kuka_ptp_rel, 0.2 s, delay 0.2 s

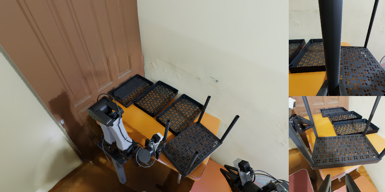R joints -22 67 42 -68 -69 -94, 205 -217 178, 32 88 -35, 94 -35 0, 25. L joints -89 84 12 51 -76 -20, 175 82 130, 98 -20 -8, -20 -98 -2, 16. Camera -221 -104 908, 54 44 -72, 63 -78 0

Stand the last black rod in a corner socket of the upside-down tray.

R: GRIP(26.1)
L: PTP_REL {A1 0.02, A2 1.97, A3 -0.40, A4 2.16, A5 -0.01, A6 0.01}
L: GRIP(0.0)
